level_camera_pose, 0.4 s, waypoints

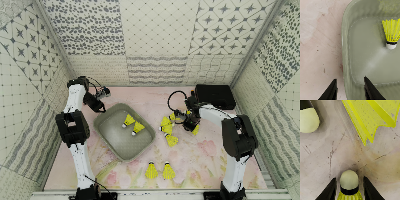R 235 860 493, -6 99 16, 57 -9 82, 42. L -295 776 566, 35 93 11, 67 -17 -73, 42. Camera 878, 0 77 64, 100 0 0
R559715373494599516557491582042 L426694392535593511567483427042

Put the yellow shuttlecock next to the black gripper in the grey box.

R558716372492599515557492582017 L426694392534593511567484427042
